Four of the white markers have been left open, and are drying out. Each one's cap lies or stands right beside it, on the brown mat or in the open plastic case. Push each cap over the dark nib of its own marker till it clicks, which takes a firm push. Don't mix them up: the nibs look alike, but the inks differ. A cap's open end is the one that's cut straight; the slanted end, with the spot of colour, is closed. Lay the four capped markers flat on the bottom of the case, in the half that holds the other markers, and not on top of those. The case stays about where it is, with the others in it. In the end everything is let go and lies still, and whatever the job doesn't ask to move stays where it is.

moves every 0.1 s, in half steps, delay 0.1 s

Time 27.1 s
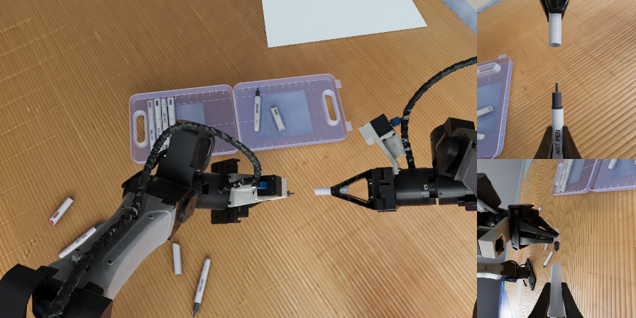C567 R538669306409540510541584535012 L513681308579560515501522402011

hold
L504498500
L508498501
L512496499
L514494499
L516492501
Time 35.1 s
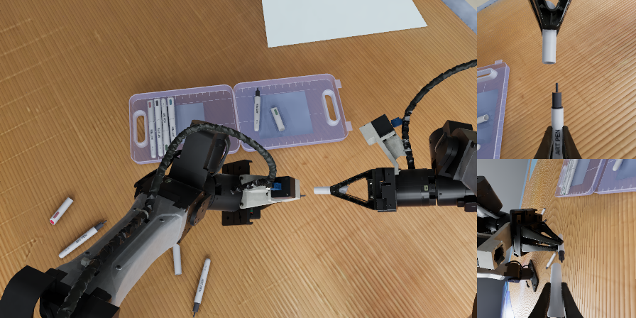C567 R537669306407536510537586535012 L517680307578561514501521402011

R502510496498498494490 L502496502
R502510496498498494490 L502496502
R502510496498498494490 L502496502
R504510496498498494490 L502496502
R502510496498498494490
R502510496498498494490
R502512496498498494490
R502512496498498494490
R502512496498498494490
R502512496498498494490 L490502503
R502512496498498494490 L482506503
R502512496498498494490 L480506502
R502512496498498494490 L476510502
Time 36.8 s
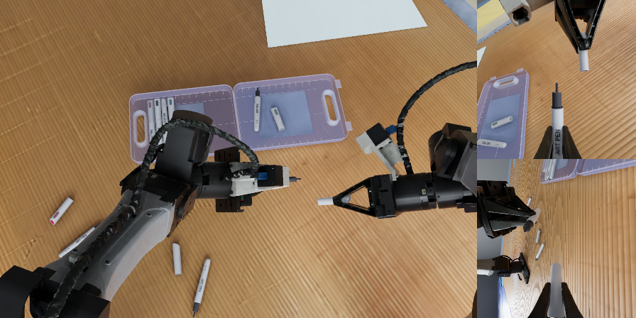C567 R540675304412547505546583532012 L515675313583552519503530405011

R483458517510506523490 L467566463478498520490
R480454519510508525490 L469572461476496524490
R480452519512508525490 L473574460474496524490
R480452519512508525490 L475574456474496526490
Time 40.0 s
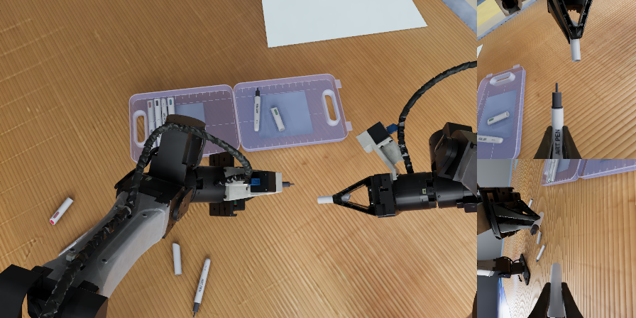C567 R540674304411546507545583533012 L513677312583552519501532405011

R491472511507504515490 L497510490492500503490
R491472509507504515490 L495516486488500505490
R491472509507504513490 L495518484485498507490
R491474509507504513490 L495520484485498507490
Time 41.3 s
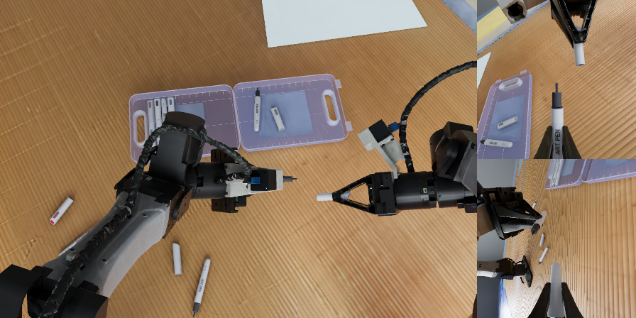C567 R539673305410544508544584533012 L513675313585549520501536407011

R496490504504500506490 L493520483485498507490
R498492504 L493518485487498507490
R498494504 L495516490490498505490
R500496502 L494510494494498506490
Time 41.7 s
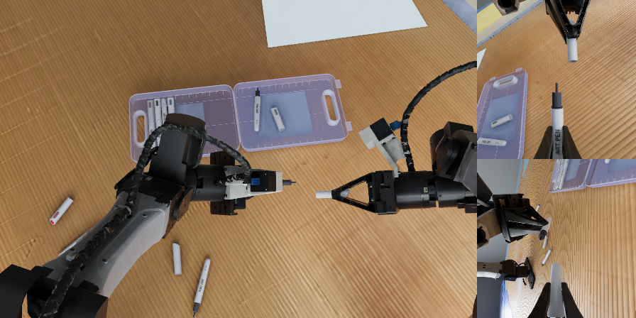C567 R538671305409541509541585533012 L513676312584551518501532405011

R500496502 L496508498
R500496502 L496506500
R498496502 L498504500
R500496502 L498504502
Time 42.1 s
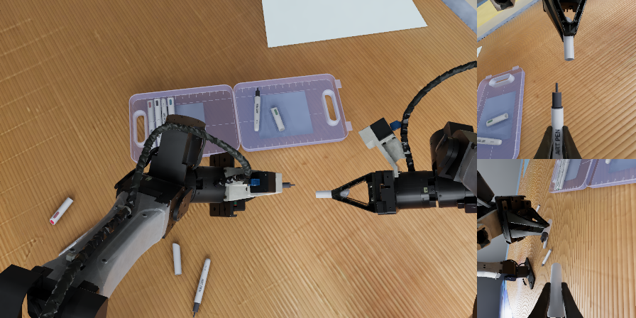C567 R538671305409540509541585534012 L513677311584552517501530405011

R500496502 L498504502
R500498502 L492512499498498504490
R500498504 L484520499495496508490
R500498504 L480530494491496509490
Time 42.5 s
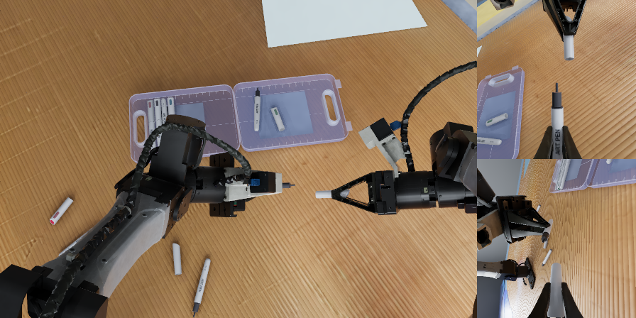C567 R538671305409540509541585534012 L513677311584552517501529404011

R500498504 L477540490489496513490
R500498504 L479538492491496511490
R500498504 L481540490489494513490
R500498504 L483542491489494513490
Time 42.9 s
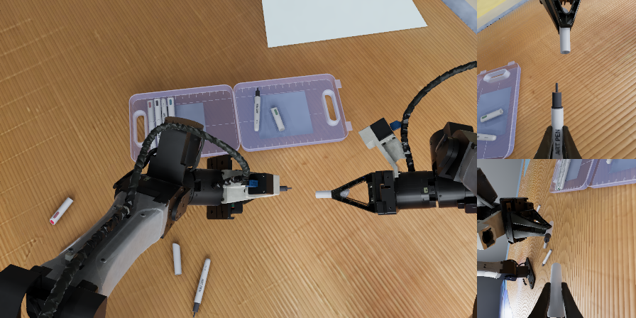C567 R538671305409540509541585534012 L511679310582555516501527404011

L485538493491496511490
L489534493491496511490
L493532493491496509490
L496528494493496509490
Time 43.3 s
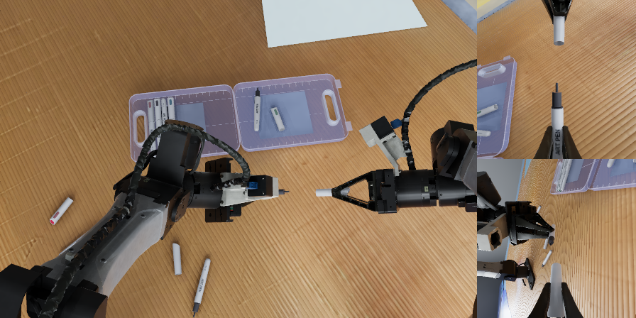C567 R538670306409540510540584535012 L510681309581557515501525403011

L500524494493496507490
L504522496493498507490
L508518495493498507490
L510516497494498506490
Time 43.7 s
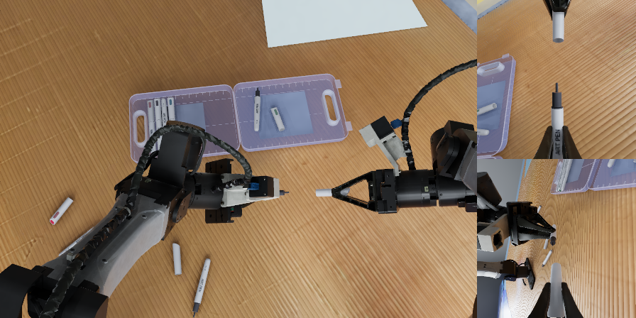C567 R538670306409540510540584535012 L510681309580558516501525403011

L510514499494496506490
L506512502494496506490
L502512504496496506490
L500512506496496506490
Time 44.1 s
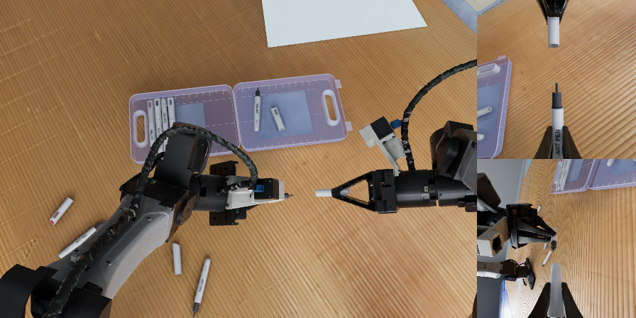C567 R538671306409540509540585535012 L512681308580559514500523403011

L500512506498496504490
L500510506498496504490
L500510506498496504490
L500510506498496504490
L500510506498496504490
L500510506498496504490
L500510506
L500510506
L500510506
L502510504
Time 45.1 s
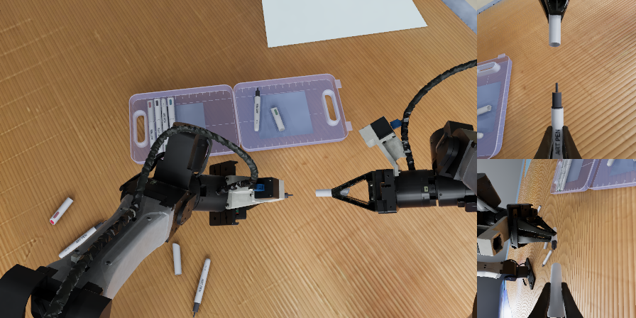C567 R538671306409540509540585535012 L512682308579559515502522403011

L502508504
L502508502
L500506504
L500506504
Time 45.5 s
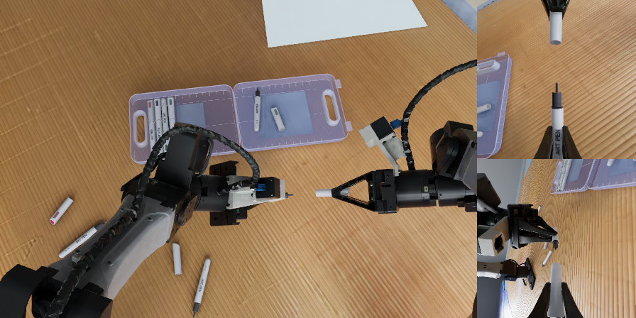C567 R538671306409540509540585535012 L512682308578560515502522402011

L502506502
L502506502
L502506502
L502506502
L502506502
L500506502
L500504502
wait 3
L504500502
L508498501
R500502500 L510496501
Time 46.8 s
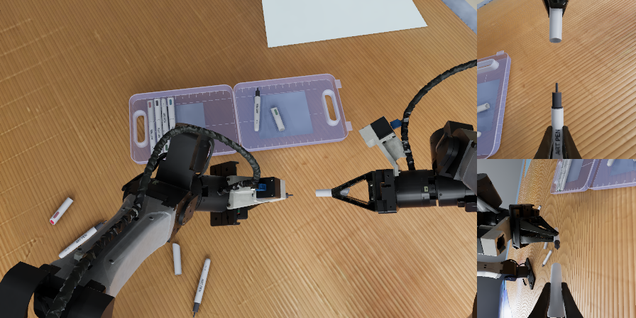C567 R538671306409540509540585535012 L512683308578561515502522402011

L512494501
L508494503
L504494504
L502496504
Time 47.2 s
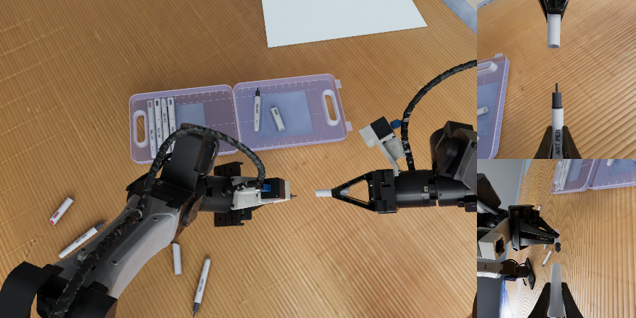C567 R538671306409540509540585535012 L514683308578561515502521402011

L502496504
L500496504
L500496502
hold
R502502498 L502498502
R502504498 L502496502
R502504498 L502496502
R502504498 L504496502
L504496502
L502498500
hold
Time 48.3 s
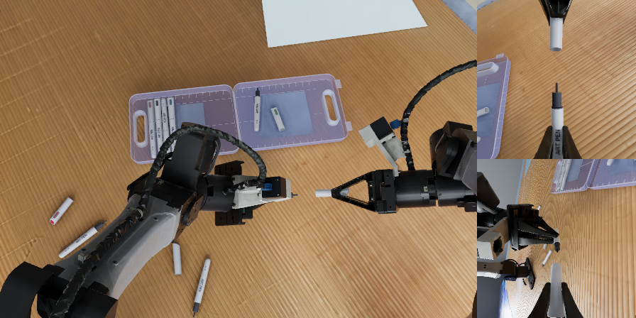C567 R538671306409539509540585535012 L514682308578561515502522402011

hold
hold
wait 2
L502498502
L504496500
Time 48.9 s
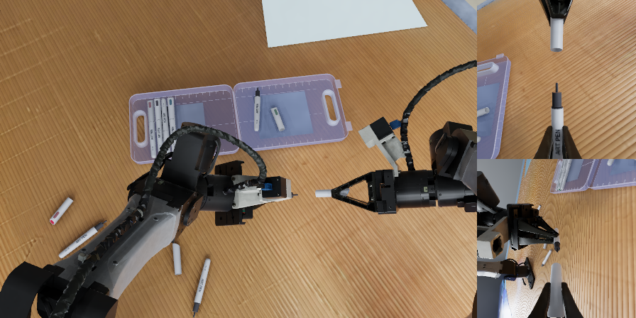C567 R538671306409539509540585535012 L514682308578561515502522402011

L508496501
L510494501
L512492501
L512492503
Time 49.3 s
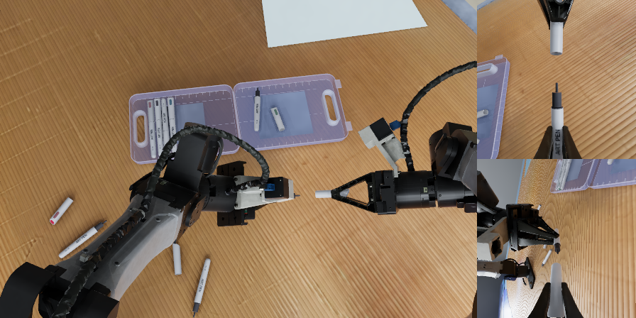C567 R538671305409539509540585535012 L515682308578561515502521402011

L512492501
L512492501
L512490501
L512490501
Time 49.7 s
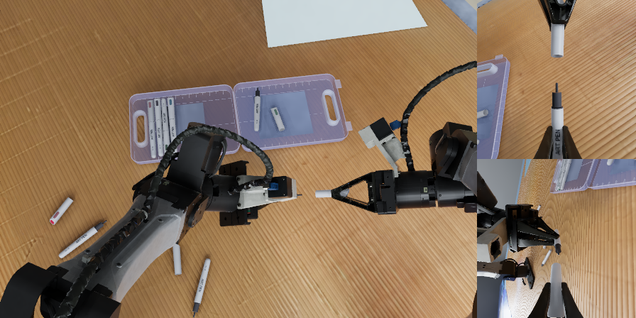C567 R538671305409539509540585535012 L516682308577562516503521402011

L512488501
L510488499
L510488499
L510488497502504496490
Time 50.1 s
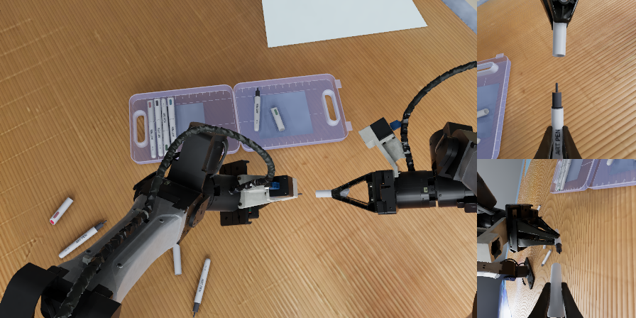C567 R538671305409539509540585535012 L516682308576562516504521402011

L510488497502504496490
L510490497502504496490
L510488497502504496490
L510488497502504496490
L510488497502504496490
L510488497500506496490
L510488497500506496490
R502502502 L510488497500504496490
R504504504 L510490497502506494490
R504506506 L510490495500506494490
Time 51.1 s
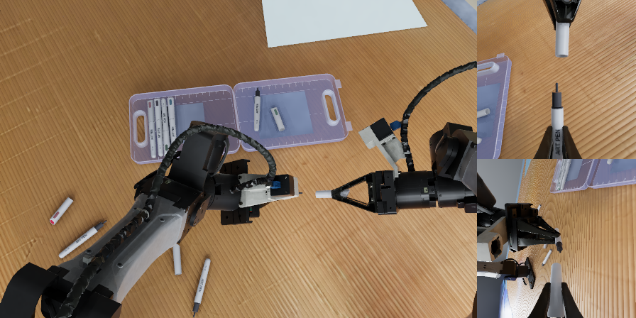C567 R538671305409539509540585534012 L516682309576563517504521402011

R502504506 L510490495500506494490
R501502508 L510490495500506494490
R501500508 L510488495500506494490
R503500508 L510488495502506494490
R503500508 L510488495500506494490
R501500508 L510488495500506494490
R501500508 L510488495500506494490
R501500508 L510488495500506494490
R503500508 L510488495500506494490
R503500508 L510488495500506494490
R503500508 L511490493500506494490
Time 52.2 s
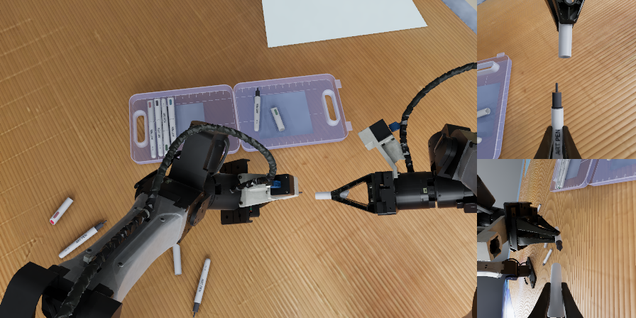C567 R538672305408539508540586533012 L516682309576563517504522402011

R503500508506500498490 L509492491500506494490
R503500508506500498490 L505500488
R501498510506500498490 L495508490
R501498510506500498490 L493512491496500504490
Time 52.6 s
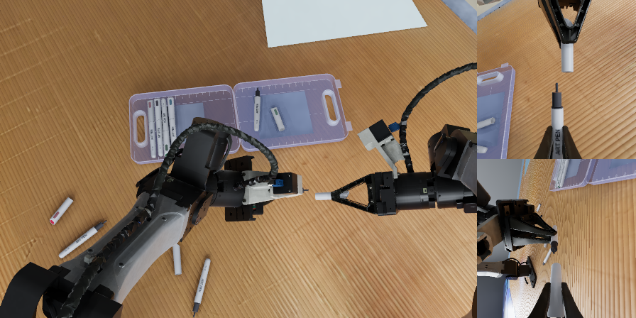C567 R538672305408539508540586532012 L518679309579559516502524403011

R501498510506500498490 L491514491496498506490
R503498510506502498490 L491514491496498506490
R503498508506502498490 L489516493496498506490
R501496508 L489516493496496506490
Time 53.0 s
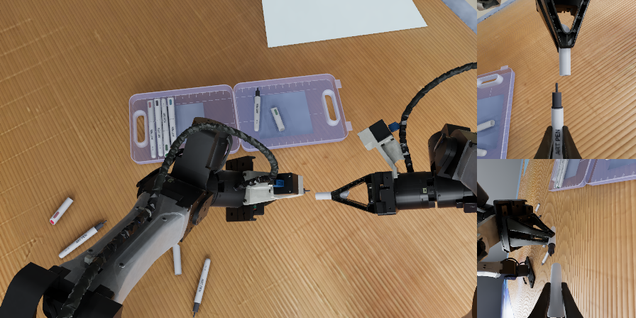C567 R539673305409540508540585534012 L519679309580558515501524403011

R500494504 L486516495495496508490
R500494502 L484516497495496508490
R500494502 L484516497495496508490
R500494502 L484516497495494508490
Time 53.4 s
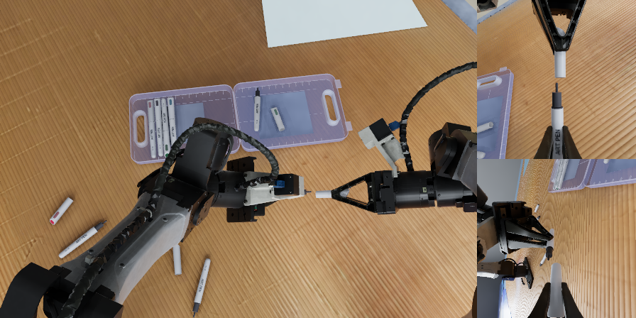C567 R539673306409540509541585535012 L519679308580558514501523403011

R500494502 L484518499497494508490
R500494500 L484516499497494508490
R500494500 L484518499497494508490
R500494500 L484516499497494508490
R500494500 L484516499497494508490
R500494500 L484518499497494508490
R500494500 L484518499497494508490
R500494500 L484518499497494508490
R498494500 L484516499497494508490
R500494500 L484518499497494508490
R500494500 L484516499497496508490
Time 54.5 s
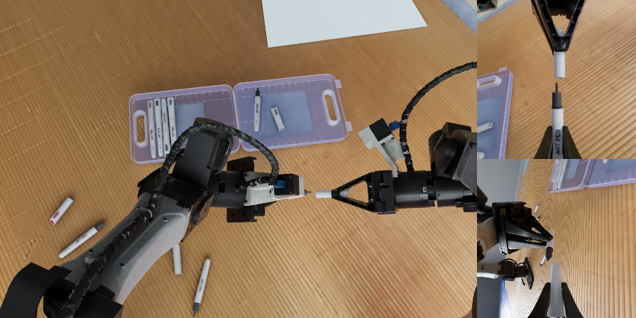C567 R539673306409540509541585534012 L519679308580558514500523403011

R500494500 L484516499497494508490
R500494500 L484516499497494508490
R500494500 L484516499497494508490
R500494500 L484516499497494508490
R500494500 L484516499497496508490
R498494500 L484518499497494508490
R498494500 L484518499497494508490
R498496502 L484518497495494508490
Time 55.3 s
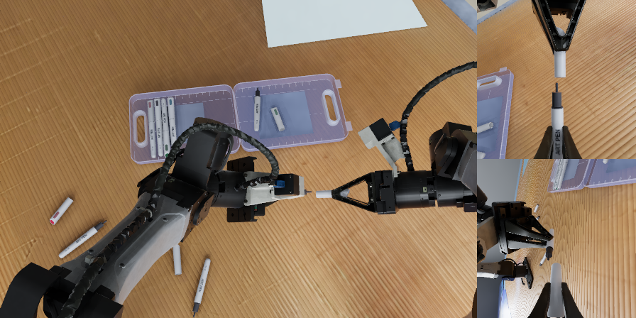C567 R539673306409541509541584534012 L519679308580558514500523403011

L484518497495494508490
L484518497495494508490
L484518497495496508490
L482518497495494508490
L484518497495494508490
L484518497495494508490
L484520497495494508490
L482518497495494508490
L484518497495494508490
R508494499 L472520498495496508490
R516490499 L460524499495494508490
R518488499 L450524504497496508490
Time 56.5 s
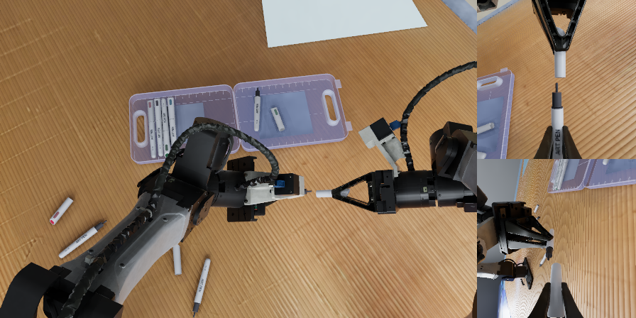C567 R539672306409541509541584535012 L519678309580558515501524403011

R520486502504500502490 L445524506499496508490
R509490507508502505490 L445522514509500509490
R503498512510506505490 L450518522517504509490
R490500519515510507490 L449512536529506510490
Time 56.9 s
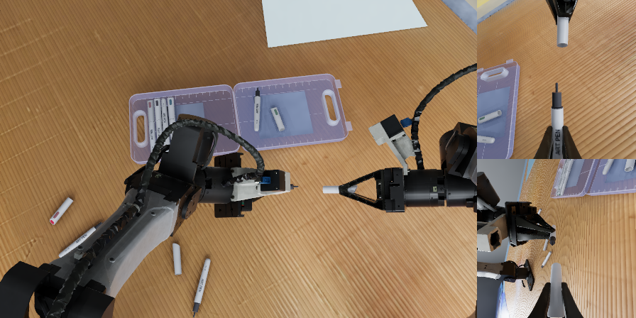C567 R541669307408538513540584537012 L513679311579558517501527404011

R484504527521514508490 L450508548537508511490
R477504534527518508490 L453502558545510512490
R470502544531520509490 L457496567549512512490
R470502552533520511490 L460490569553512510490
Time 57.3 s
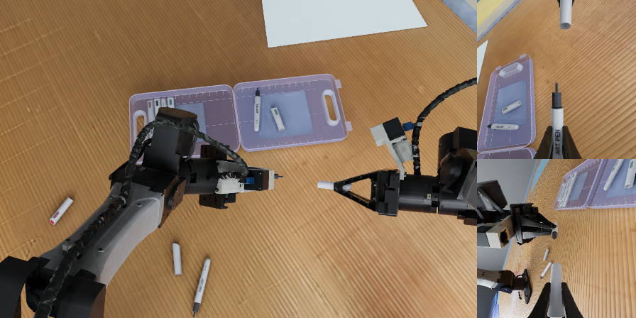C567 R538670308408531523538583541012 L507679318578557524496543410011

R471498564535522511490 L462488569553512510490
R474492574537522509490 L465486563551510510490
R474486572538522507490 L469488558547508510490
R479480565536520505490 L474490544535506509490
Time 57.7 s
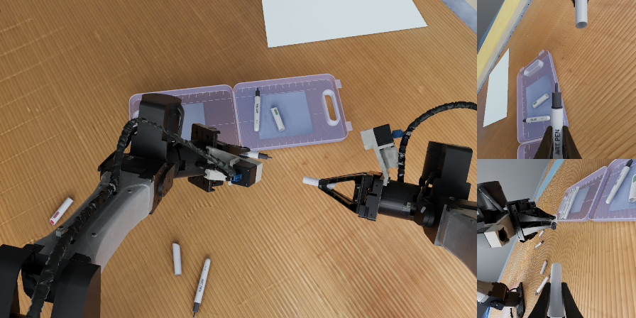C567 R534673310408524531536582544012 L503677326578554532490561422011

R481482563532522505490 L479494538532504507490
R487488561528524502490 L479496534526504506490
R492488556526524500490 L479498532524502506490
R498488548522522498490 L480502524516500505490
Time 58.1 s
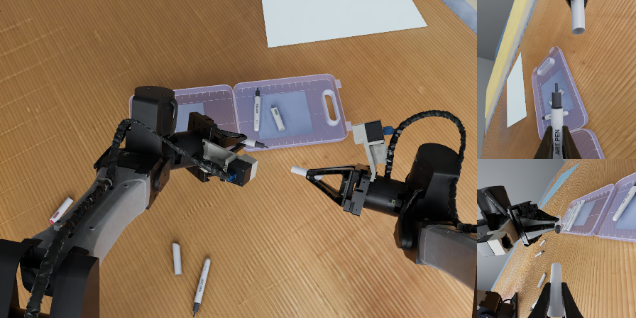C567 R529672315408516537534579551012 L502675331579549537485574434011

R499490542520520500490 L482502521514498505490
R499498540516520499490 L482502521514498505490
R495504536514518499490 L482502521514498505490
R495504536514518499490 L482504521512498505490
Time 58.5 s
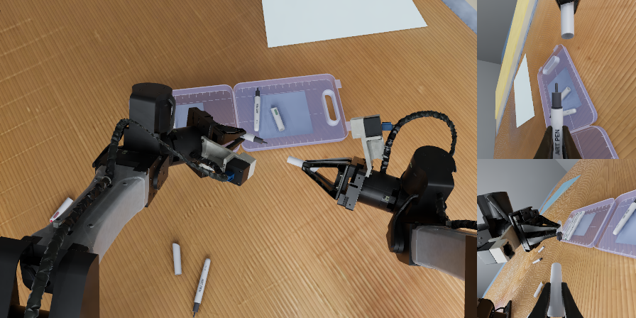C567 R527670318409511541534576556012 L501673333579547539483579441011

R497500534514518499490 L482504521510498503490
R502502530512518499490 L482506519508496503490
R506502527510518499490 L483508515506496502490
R506502525508516497490 L483510513502496502490
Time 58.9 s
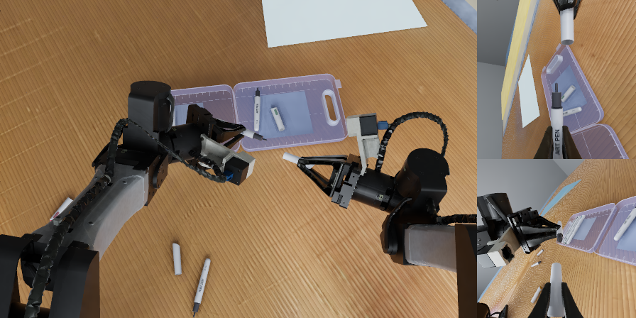C567 R525670319410509542535574557012 L501673335579546540482581444011

R506504523506516496490 L483510511
R506506523504514496490 L483512511500494504490
R506506523504514496490 L483512511500494504490
R506506521504514496490 L483512511500494504490
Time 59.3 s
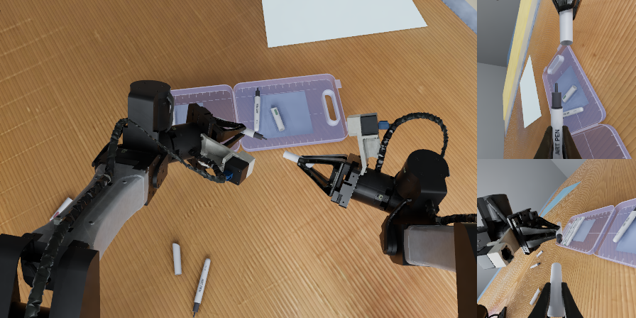C567 R525670320410509544535574558012 L501672335580545541482582446011

R506506521504514496490 L483512511500494504490
R506506521504514496490 L483512511500494504490
R506506521504514496490 L483512511500494504490
R506506521504514496490 L483510509500494504490
R507504519504512498490 L487508507
R505504514504510498490 L492506505
R503504510504506498490 L494506504
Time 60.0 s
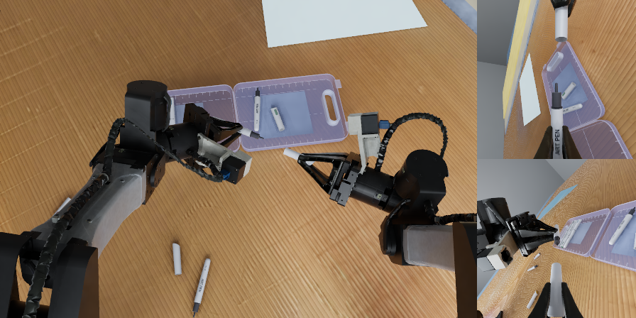C567 R526670321412509546537573557012 L500673336579545541482582445011

R502502506 L494506504
R502502506 L494506504
R502502504 L494506504
R502502504 L494506504
R502502504 L496504504
